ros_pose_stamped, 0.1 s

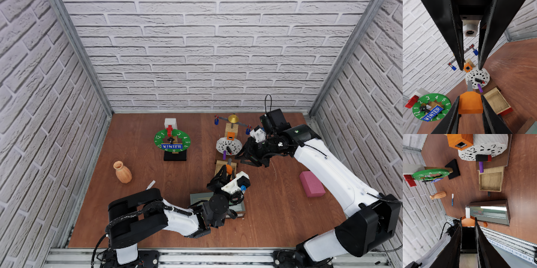R 296 -89 241, 16 60 -79, -22 -76 -62, 26. L 271 -44 196, 96 -27 -2, -22 -77 -59, 33. Camera -108 50 896, 62 0 -79, 0 -100 0
right_pose: {position: {x: 0.2960, y: -0.0888, z: 0.2406}, orientation: {x: -0.936, y: 0.130, z: -0.043, w: 0.325}}
right_gripper: {position: 0.0258}
left_pose: {position: {x: 0.2712, y: -0.0438, z: 0.1959}, orientation: {x: -0.640, y: 0.312, z: -0.690, w: 0.127}}
left_gripper: {position: 0.0334}

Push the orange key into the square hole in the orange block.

right_pose: {position: {x: 0.2886, y: -0.1208, z: 0.2521}, orientation: {x: -0.944, y: 0.108, z: -0.085, w: 0.299}}
right_gripper: {position: 0.0256}
left_pose: {position: {x: 0.2932, y: -0.0479, z: 0.1927}, orientation: {x: -0.671, y: 0.230, z: -0.702, w: 0.063}}
left_gripper: {position: 0.0220}
